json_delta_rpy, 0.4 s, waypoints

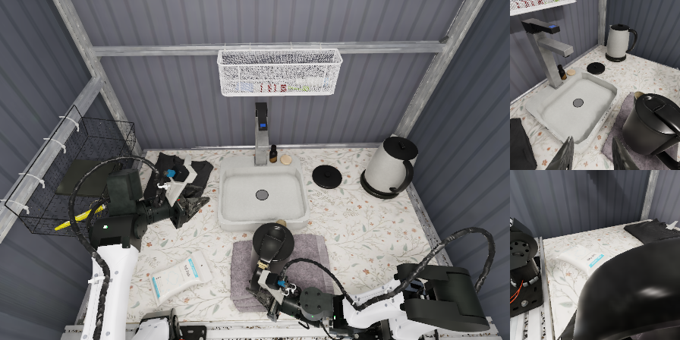R 103 74 130, 42 90 -15, 90 -43 -2, 19. L 268 196 326, 55 -76 -35, -81 -59 -2, 37. Camera -124 64 888, 64 -1 -77, -2 -100 -1

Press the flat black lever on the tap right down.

{"right": {"position": {"x": 6.4, "y": -10.7, "z": -26.3}, "rotation": {"roll": -3.4, "pitch": 0.0, "yaw": -3.4}, "grip": 0.00}, "left": {"position": {"x": -9.4, "y": -1.5, "z": -3.1}, "rotation": {"roll": -1.1, "pitch": 1.3, "yaw": -0.9}, "grip": 0.39}}
